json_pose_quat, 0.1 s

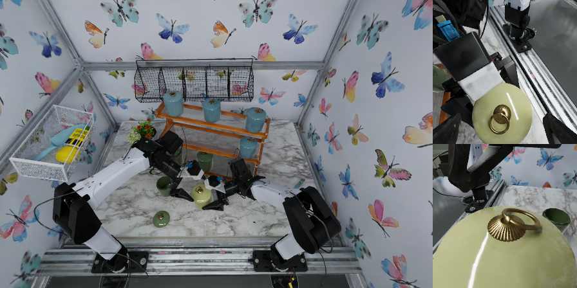R 196 -12 148, -22 93 -28, 97 23 -1, 78. L 201 9 224, -32 -72 -61, -92 40 1, 88. Camera -122 -59 872, 63 -1 -78, -1 -100 0
{"right": {"position": [0.196, -0.012, 0.148], "rotation": [0.473, -0.499, -0.626, -0.369], "gripper": 0.078}, "left": {"position": [0.201, 0.009, 0.224], "rotation": [0.371, 0.495, -0.749, 0.237], "gripper": 0.088}}

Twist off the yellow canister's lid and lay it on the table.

{"right": {"position": [0.196, -0.011, 0.152], "rotation": [0.483, -0.491, -0.624, -0.368], "gripper": 0.037}, "left": {"position": [0.199, 0.003, 0.213], "rotation": [0.369, 0.486, -0.758, 0.230], "gripper": 0.089}}
